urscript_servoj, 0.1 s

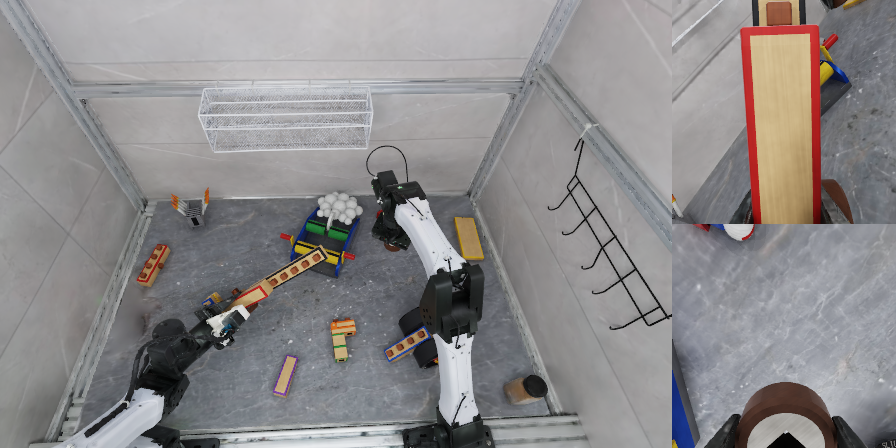R joints 13 129 126 -77 11 42, 471 -231 128, 20 -16 -97, -50 -86 4, 51. L joints -15 60 11 37 22 43, 293 161 154, 78 -60 -18, -57 -56 -60, 31. Camera -67 -30 912, 61 -4 -79, -5 -100 2
servoj([0.2271, 2.2488, 2.1946, -1.3420, 0.1986, 0.7263]) # right
rq_move(111) # right
servoj([-0.2652, 1.0427, 0.1968, 0.6385, 0.3869, 0.7445]) # left
rq_move(167) # left

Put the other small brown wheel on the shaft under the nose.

servoj([0.1747, 2.2989, 2.1565, -1.2290, 0.1810, 0.7502]) # right
rq_move(226) # right
servoj([-0.3949, 0.9762, 0.1652, 0.6082, 0.1488, 0.8778]) # left
rq_move(255) # left
